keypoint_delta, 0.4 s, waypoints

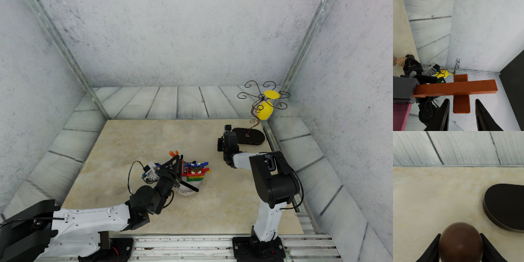R 165 712 555, 0 51 86, 100 0 0, 47. L -71 527 312, 38 -11 92, -24 -97 -1, 28. Camera 792, 0 75 66, 100 0 0

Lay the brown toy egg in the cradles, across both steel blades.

R500467499503494504494494504 L500500500501505500499496500
